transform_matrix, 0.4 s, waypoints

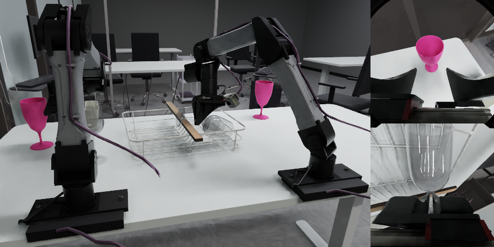R 273 -40 102, -34 9 -94, -93 -18 32, 8. L 400 438 144, 26 92 -29, 96 -27 -1, 87. Camera -539 190 401, 92 -21 -34, -22 -98 0
right matrix: 0.142 -0.930 -0.340 0.273 -0.979 -0.184 0.092 -0.040 -0.148 0.319 -0.936 0.102; gripper: 0.008
left matrix: 0.086 0.963 0.255 0.400 0.275 -0.269 0.923 0.438 0.957 -0.009 -0.288 0.144; gripper: 0.087

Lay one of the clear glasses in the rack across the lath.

right matrix: 0.143 -0.929 -0.340 0.273 -0.978 -0.186 0.097 -0.039 -0.153 0.319 -0.935 0.090; gripper: 0.000
left matrix: 0.086 0.963 0.254 0.400 0.277 -0.268 0.923 0.438 0.957 -0.009 -0.290 0.144
